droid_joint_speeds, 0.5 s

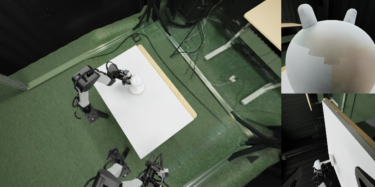R joints -55 82 28 -15 -72 34, 258 -320 119, 85 45 -28, -34 5 -94, 93. L joints 14 117 43 71 72 -1, 419 168 144, 53 -85 -1, -84 -53 6, 21. Camera 266 -119 1051, 14 21 -97, 83 -56 0

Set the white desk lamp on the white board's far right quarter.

[0.00, 0.00, 0.00, 0.00, 0.00, 0.00, 0.00, -0.37, 0.07, 0.15, -0.06, -0.35, 0.01, 0.84]
